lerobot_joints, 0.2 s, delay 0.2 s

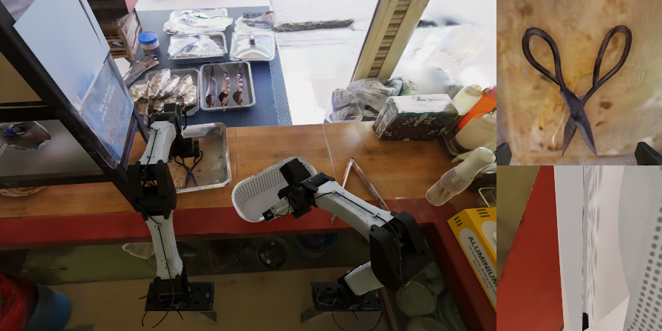R joints 31 87 58 -44 -3 -89, 270 -86 82, 23 20 -95, 83 47 29, 3. L joints 4 126 114 -69 0 -5, 466 293 96, 16 1 -99, 16 -99 1, 95. Camera -130 33 923, 56 1 -83, 0 -100 -1
{"right_j1.pos": 31.0, "right_j2.pos": 86.9, "right_j3.pos": 58.1, "right_j4.pos": -44.2, "right_j5.pos": -2.8, "right_j6.pos": -88.9, "right_grip.pos": 3, "left_j1.pos": 4.1, "left_j2.pos": 126.1, "left_j3.pos": 114.0, "left_j4.pos": -68.7, "left_j5.pos": 0.0, "left_j6.pos": -5.5, "left_grip.pos": 100}

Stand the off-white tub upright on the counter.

{"right_j1.pos": 31.1, "right_j2.pos": 87.1, "right_j3.pos": 58.0, "right_j4.pos": -43.2, "right_j5.pos": -2.6, "right_j6.pos": -88.9, "right_grip.pos": 0, "left_j1.pos": 3.9, "left_j2.pos": 127.0, "left_j3.pos": 115.0, "left_j4.pos": -69.3, "left_j5.pos": -0.6, "left_j6.pos": -6.0, "left_grip.pos": 100}
